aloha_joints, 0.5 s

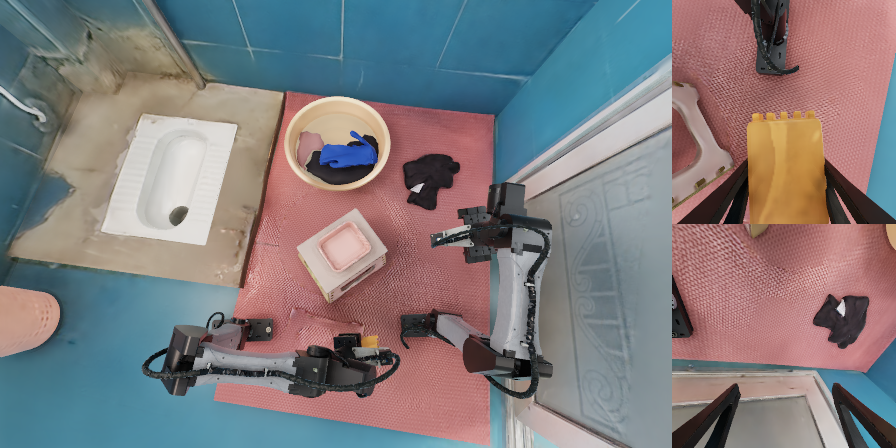R joints -10 79 88 -88 0 -105, 246 -354 251, 20 -3 -98, 98 9 19, 93. L joints -101 90 71 -45 -8 -13, -48 -65 163, 5 -47 -88, -100 -8 -1, 65. Camera 87 -14 975, 27 1 -96, -3 -100 -2
[-1.759, 1.563, 1.246, -0.782, -0.134, -0.233, 0.70, -0.176, 1.381, 1.539, -1.532, -0.006, -1.837, 1.00]

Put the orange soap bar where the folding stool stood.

[-1.917, 1.679, 1.103, -0.511, -0.155, -0.280, 0.26, -0.176, 1.381, 1.539, -1.532, -0.006, -1.837, 0.99]
